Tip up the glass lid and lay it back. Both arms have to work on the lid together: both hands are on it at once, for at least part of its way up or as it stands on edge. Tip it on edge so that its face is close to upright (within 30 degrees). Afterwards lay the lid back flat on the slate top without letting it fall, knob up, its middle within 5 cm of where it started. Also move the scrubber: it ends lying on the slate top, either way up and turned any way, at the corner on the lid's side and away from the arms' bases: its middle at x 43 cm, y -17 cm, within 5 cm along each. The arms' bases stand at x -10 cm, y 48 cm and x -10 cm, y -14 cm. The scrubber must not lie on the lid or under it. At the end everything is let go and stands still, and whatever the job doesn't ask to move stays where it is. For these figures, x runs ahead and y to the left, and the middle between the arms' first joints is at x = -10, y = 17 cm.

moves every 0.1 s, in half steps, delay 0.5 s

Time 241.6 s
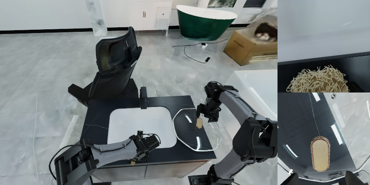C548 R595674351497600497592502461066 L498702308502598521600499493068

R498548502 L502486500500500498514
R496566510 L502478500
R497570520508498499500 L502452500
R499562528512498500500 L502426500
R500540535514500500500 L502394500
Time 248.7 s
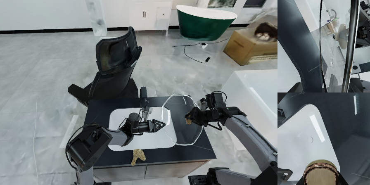C548 R570664347459583539581552473034 L535674342597514522522412458060

L513482508507496497500
L511484508505496497500
L505490507
L501494504
hold
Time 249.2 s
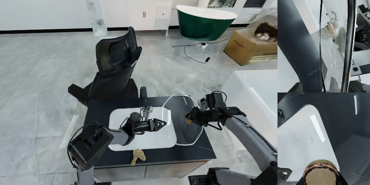C548 R571665347460583539581552473034 L536673343596513524522412458060

hold
L500500500500500500460
L500500498500502500460
L500500498500502500471
R496500497 L496512501495500503489
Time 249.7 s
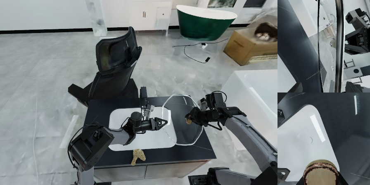C548 R571665347460583539581552473034 L538671344596511526522413456060

R496500497 L496512501495500503490
R496500497 L496512501497500504490
R496500497 L498512500
L498512500
R499498494503498507490 L501508496499500506490
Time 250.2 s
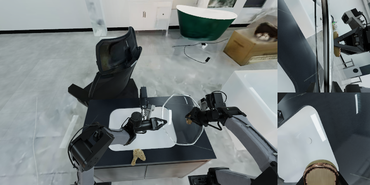C548 R571665347461583539582551472034 L539669344596509525520413455023

R504498490505498509490 L503502492503500509490
R510494479513498516490 L511492482512500516490
R515494470520496524490 L516486474518498523490
R521496457531494534490 L523480461527496535490
R523492457538492539490 L525474458536494540490
R526492456545490544490 L530472454543492544490
R525492458551488547490 L532470453547490546490
R523490457553488547490 L535470449549490549490
R521488457551486547490 L533470447549490549490
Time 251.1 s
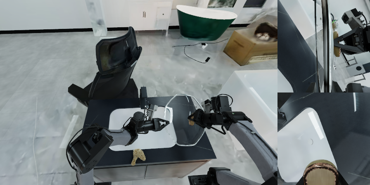C548 R575663343459579545579556474034 L542667341596512524523417449023

R513486458547482544490 L525474449547492544490
R506490454541482543490 L518480450543494544490
R491502458530482537490 L505494460534496540490
R482502463523484534490 L495498471529498533490
R476496472516488527490 L484496485522500524490
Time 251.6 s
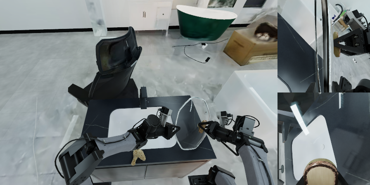C548 R586662332447554565564576489034 L553660330592526529539438432023

R475492480510492526490 L483494495517500517490
R472494483504496527490 L480492499514500514490
R474494486499498530490 L482486501512500510490
R476494486497498532490 L483482503513500508490
R476494486497500532490 L483482503511500508490
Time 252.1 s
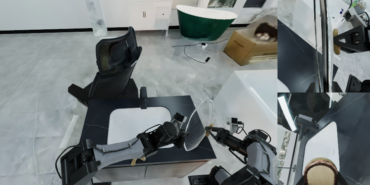C548 R592662327438533571555583510034 L560656322586535536549459423023

R476494486495500532490 L483482503509498506490
R478494486493502529490 L485484504508498503490
R482494489493502527490 L489486504506498501490
R485494491492504525490 L493488507
R489492494492504523490 L495490507
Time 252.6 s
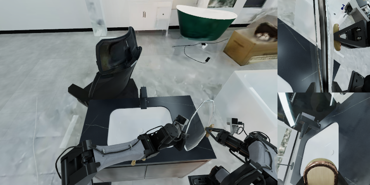C548 R592662326436530571557581517034 L560657321585538536549464421023

R491492494492504521490 L497492508501494496490
R493492495493504519490 L499492508499494496490
R494492497493502517490 L499496508499494496490
R494492499496502513490 L498500510
R496492499496502510490 L501502508
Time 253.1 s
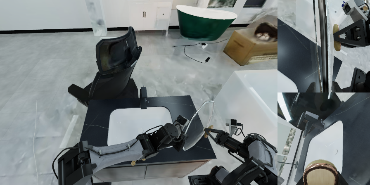C548 R590662325434527570553583519034 L558656320584540536549468419023

R496492499499502508490 L501506508
R496492499 L499508506
R496492499 L499510506
R496492499 L499510504
R496492499 L499512504
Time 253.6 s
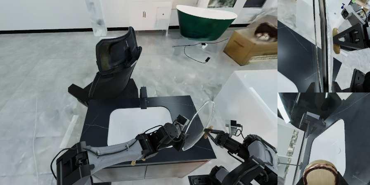C548 R590662325433525570548586515034 L558654320585538537549469419023

R496492499 L499512504
R496492501 L499512504
R491492507500500498490 L492514511494500499490
R486494512495500493490 L487518518489500494490
R475496528485498483490 L470530536480500487490
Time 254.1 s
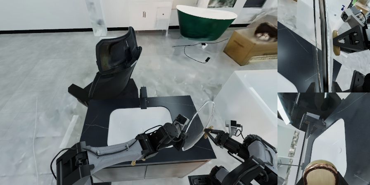C548 R590662325433525570547587513034 L558654320585537538550468419023

R464502545475496478490 L457540550471500479490
R457504564467498468490 L448546568463500469490
R453504575462502461490 L442554580455500464490
R454506582457504456490 L444558582448500459490
R458504584457508452490 L448560583446498457490
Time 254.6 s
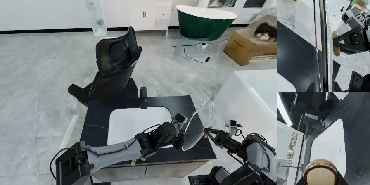C548 R589662325435529570549587509034 L557654321586536536549464421023

R466502582465508452490 L460556572450498457490
R471494574474506451490 L467550561458498461490
R484484562490502460490 L481534543471498469490
R490472557504498466490 L490518535484498475490
R496466548516494474490 L498504522496498485490
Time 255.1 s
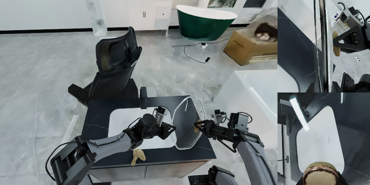C548 R577664335440560554564575487034 L545661333593526528538434435023

R498462546524492478490 L501498516502498490490
R499462544530488481490 L502496512505498493538
R500462547532488481490 L504496513507498495538
R503462553534488481490 L508496503507504495524
R515456578544492479490 L522492477507514495500
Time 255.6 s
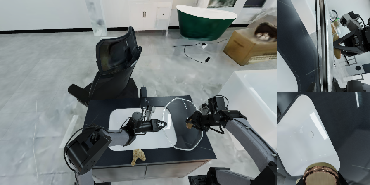C548 R571669342455583532575555462034 L538671341596515523523412458023

R521452591550496480490 L523490471507518495500
R520458586546498481490 L521492471505518497500
R517468578539502484490 L507498471502516498500
R515476567535506488490 L492500472502514500500
R514482561530506491490 L456494472502508500500
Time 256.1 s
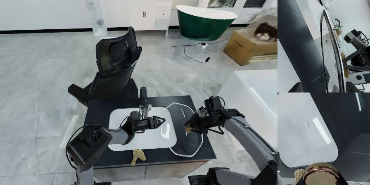C548 R568669336453585522576552461034 L535672348593514533527412461059

R514486551526506492490 L422490471
R512496547516506490490 L388470465511502508523
R511502544508506487490 L369450468520498515523
R523518542495504479490 L361440459533496534512
R536530538487504471490 L354454449538496553500
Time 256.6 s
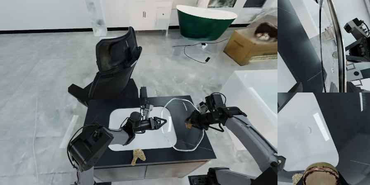C548 R569666341457585530580552470034 L536672345595512528523412458060

R562542529475504465490 L344480441536492573500
R583554512468502460490 L334508438532488586500
R594560495462502459490 L330528437529482594500
R604564483461502457490 L325524440530480598500
R600566472460502459490 L329518441531480594500
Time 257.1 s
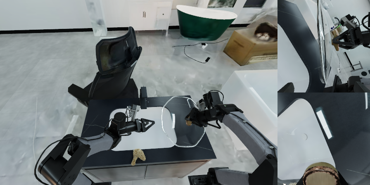C548 R571668347464588531584545469034 L515663341593515534531419450082

R595566467460500463490 L336514440528482590500
R577558462466500470490 L369518444518486574500
R561550462472500475490 L403518451511492559500
R543536461477500480490 L444520460502498539500
R533530461480500485490 L466514470498500524500
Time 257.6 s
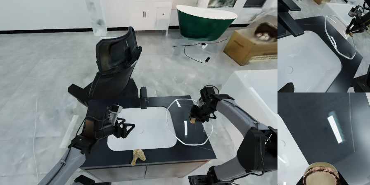C548 R583678354482597516590523463034 L484653334575539554566460437082

R529526462482502487490 L480506476498500514500
R527524462484502487490 L485498481501498508500
R527522462484504487490 L487494484501498506500
R527522462484504487490 L487492484
R527522460482504487490 L490492486
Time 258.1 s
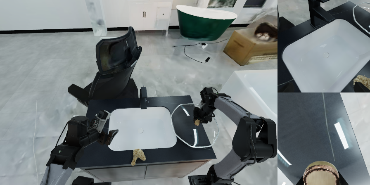C548 R590685354492600506592510463034 L464653329553554565579494439082

R527522460482504489490 L493496491
R523522459482504489490 L497502493
R518520463483502491490 L498504498
R511516469487500494490
R504510478490500498490
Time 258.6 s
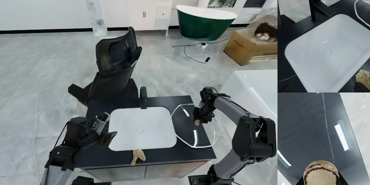C548 R591686354493600506593509463034 L463653327551556565579498439082

R502504486494500499490
R502504488
R502504488
R502502488
R502502488
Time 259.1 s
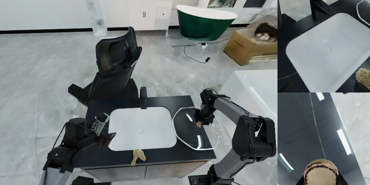C548 R593688352497600502592504462034 L462653326550557565580498439082

R502502488
R502502488
R502502490
R502502490
R502502490
R502502490
R501502492
R501502492
R501502492
R501502492
R501502492
R501502494
R501500494
R501500496
R501500496
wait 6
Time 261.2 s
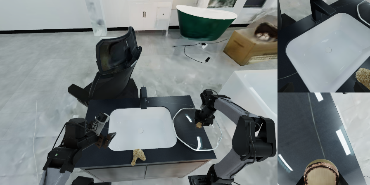C548 R594689351496600500592504461034 L462653326550557565580498440082

hold
R504498503
R503498505
R501498504
R501498504502500498540
R501496504502500498540
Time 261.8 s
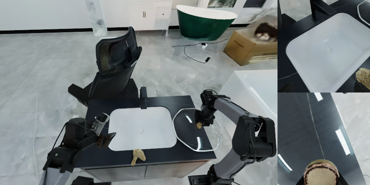C548 R594689350497600499592503462034 L462653326550557565580498440082

R499480506502500500540
R483468519508502512521
R476434524512502514516
R470402532516502515507
R444390521518502515500
R417394500516502515500
R369426470512500516500
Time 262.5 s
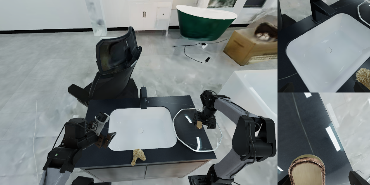C548 R597689347504600493592494462080 L462653326550557565580498440082

R338450453512500516500
R320474446514500514500
R319492439514500514500
R324504438512504514500
R323508442512506516500
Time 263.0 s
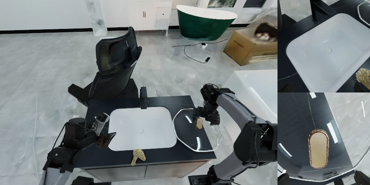C548 R591673346505600497594494465091 L462653326550557565580498440082

R315506441513506516500
R305508439513504518500
R298510446513504518500
R295506450513506520500
R301510451512508522500
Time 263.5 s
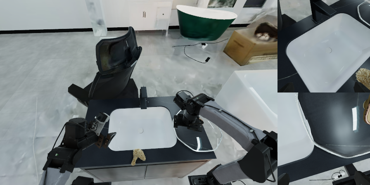C548 R559669331507600504598494480091 L462653326550557565580498440082

R306516447509506520500
R334540452505508519500
R357562456501508516500
R400566469497510516500
R416556482495512519500
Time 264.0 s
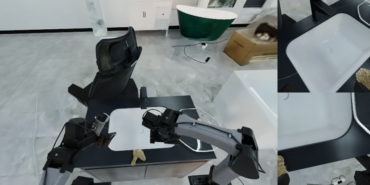C548 R527670315509599513599492492091 L462653326550557565580498440082

R430534492494512523500
R438520494494510523500
R445516491492508521500
R447516489493506519500
R449516489493506519500
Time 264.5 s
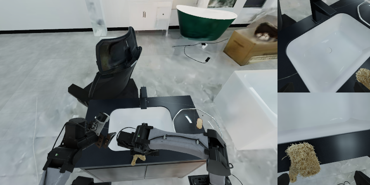C548 R506679307510597520599491494091 L462653326550557565580498440082

R449516489491506519500
R453514488491504517500
R462510487491502515500
R474504488492500511500
R485500491495500507500
